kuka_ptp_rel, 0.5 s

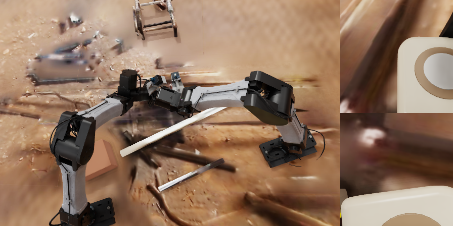R joints 55 123 82 -32 30 57, 329 -81 22, 55 -8 -83, -13 -99 2, 69. L joints -37 138 87 10 46 32, 370 -35 27, -3 -89 -46, -100 3 0, 33. Camera -10 0 856, 32 -2 -95, -31 -95 -9

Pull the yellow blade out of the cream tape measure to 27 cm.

R: PTP_REL {A1 -0.07, A2 0.03, A3 -0.04, A4 0.12, A5 0.00, A6 -0.08}
R: GRIP(55.7)
L: PTP_REL {A1 0.40, A2 1.75, A3 2.78, A4 -5.18, A5 2.92, A6 3.16}
L: GRIP(32.2)
